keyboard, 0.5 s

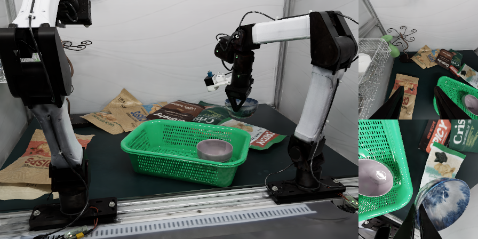R 189 334 988, -1 97 26, 44 -23 87, 6. L -289 66 914, -10 52 85, 99 0 12, 56. Camera 507, 0 36 93, 100 0 0

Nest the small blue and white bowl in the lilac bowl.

R> a40 f2 s41 e5 x6
